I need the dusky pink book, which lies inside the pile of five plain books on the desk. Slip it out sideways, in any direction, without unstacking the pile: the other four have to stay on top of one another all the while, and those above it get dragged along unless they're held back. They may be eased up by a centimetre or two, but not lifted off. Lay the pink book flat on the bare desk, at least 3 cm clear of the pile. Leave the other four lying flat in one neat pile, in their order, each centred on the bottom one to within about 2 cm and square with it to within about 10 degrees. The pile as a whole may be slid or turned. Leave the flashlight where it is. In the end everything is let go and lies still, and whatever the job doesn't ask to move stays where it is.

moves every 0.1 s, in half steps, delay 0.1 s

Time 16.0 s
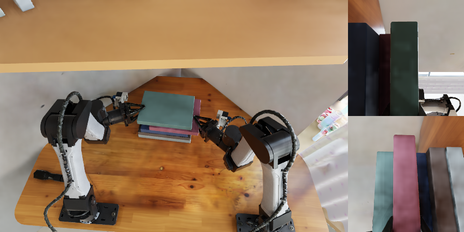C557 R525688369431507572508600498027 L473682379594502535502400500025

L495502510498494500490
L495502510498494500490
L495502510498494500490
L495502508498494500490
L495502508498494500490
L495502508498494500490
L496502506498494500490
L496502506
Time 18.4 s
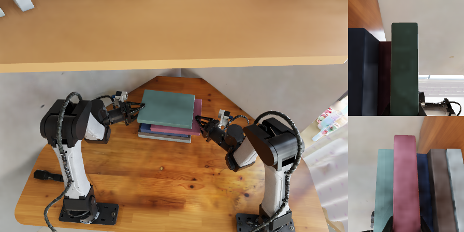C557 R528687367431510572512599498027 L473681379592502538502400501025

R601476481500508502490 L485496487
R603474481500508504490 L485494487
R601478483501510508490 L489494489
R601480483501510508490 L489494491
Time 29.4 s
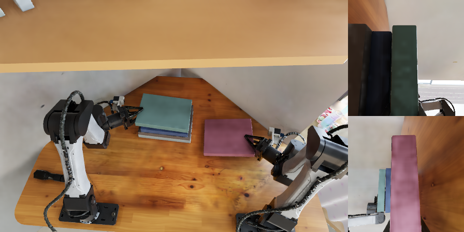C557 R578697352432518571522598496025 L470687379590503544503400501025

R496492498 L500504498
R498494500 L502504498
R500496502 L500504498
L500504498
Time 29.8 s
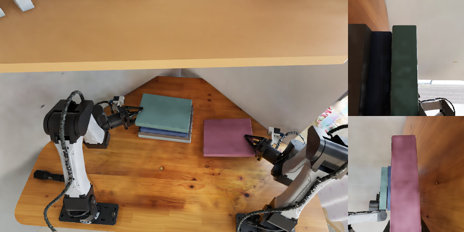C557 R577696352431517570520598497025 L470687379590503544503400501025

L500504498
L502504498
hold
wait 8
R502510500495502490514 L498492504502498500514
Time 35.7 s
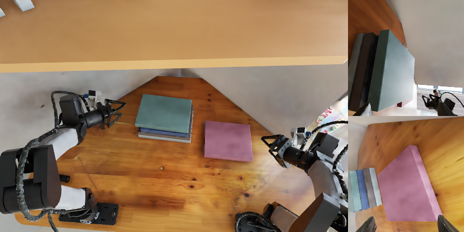C557 R591683337459563566559574467072 L454670369577530556535406502072

done
